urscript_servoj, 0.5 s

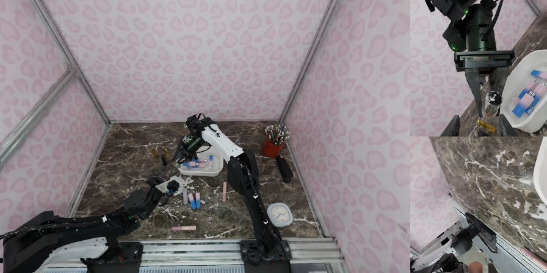R joints 32 134 129 -78 -54 35, 328 70 174, -39 72 -57, -16 -67 -73, 23. L joints -56 65 14 52 -30 47, 258 79 215, 90 -44 0, -31 -63 -72, 40. Camera -115 -56 885, 64 -1 -77, -1 -100 1
servoj([0.5646, 2.3473, 2.2506, -1.3538, -0.9500, 0.6058]) # right
rq_move(193) # right
servoj([-0.9762, 1.1417, 0.2502, 0.9116, -0.5173, 0.8254]) # left
rq_move(148) # left

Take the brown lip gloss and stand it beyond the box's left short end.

servoj([0.5344, 2.2761, 2.2159, -1.3466, -1.0316, 0.7079]) # right
rq_move(255) # right
servoj([-0.9544, 1.2006, 0.2117, 1.1079, -0.3950, 0.9201]) # left
rq_move(149) # left
